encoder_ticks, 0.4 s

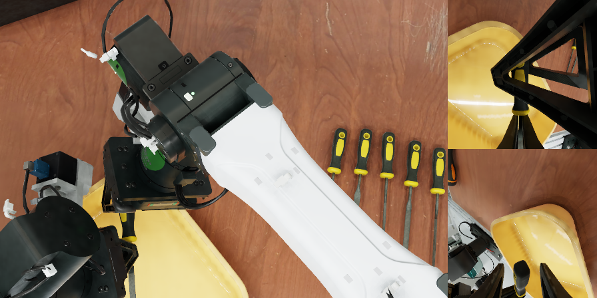R joints 50 135 126 -72 -32 29, 253 128 112, -32 45 -83, 30 -79 -54, 41. L joints -43 60 39 -36 1 -63, 198 118 116, 38 -39 -84, 25 -83 49, 5. Camera 144 0 756, 28 5 -96, 18 -98 0
2616,3578,3483,1232,1683,2378,41,1564,2732,2496,1635,2063,1327,5

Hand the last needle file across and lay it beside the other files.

2615,3571,3481,1229,1684,2377,42,1564,2733,2496,1632,2061,1326,0
